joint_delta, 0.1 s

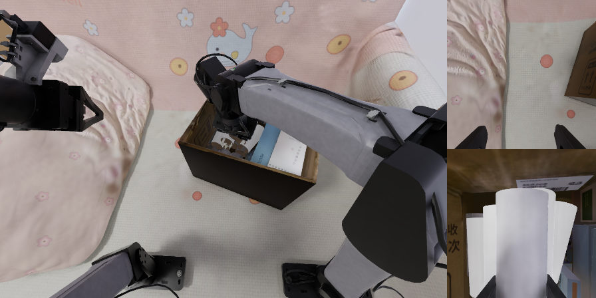R joints 38 110 93 -58 21 56, 364 -3 133, 39 -13 -91, -35 -94 -2, 38. L joints 25 72 92 -81 15 21, 257 295 310, 52 -3 -85, -1 -100 3, 62. Camera 50 19 565, 49 4 -87, 5 -100 -1

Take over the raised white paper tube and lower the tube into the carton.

R500506497492503504496 L504499500494484508501
